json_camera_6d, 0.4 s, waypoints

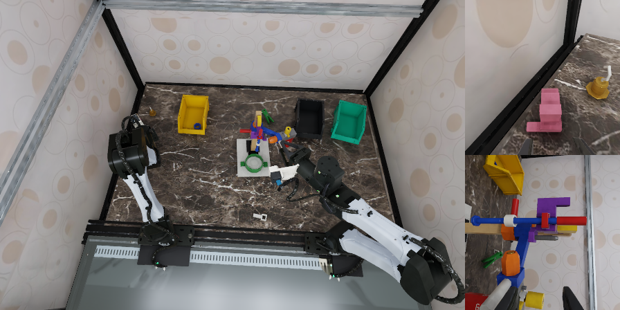R 170 -25 847, -58 -64 51, -6 -59 -80, 36. L -403 -117 1114, -44 -57 70, 88 -42 22, 33. Camera 978, 0 -47 -89
{"right": {"position": [0.170, -0.025, 0.847], "rotation": [-0.814, 0.492, -0.308, -0.056, -0.595, -0.802], "gripper": 0.036}, "left": {"position": [-0.403, -0.117, 1.114], "rotation": [-0.171, -0.709, -0.684, 0.881, -0.421, 0.215], "gripper": 0.033}}

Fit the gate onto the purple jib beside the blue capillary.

{"right": {"position": [0.170, -0.025, 0.847], "rotation": [-0.814, 0.493, -0.309, -0.055, -0.594, -0.802], "gripper": 0.036}, "left": {"position": [-0.406, -0.121, 1.119], "rotation": [-0.169, -0.713, -0.680, 0.885, -0.413, 0.213], "gripper": 0.045}}
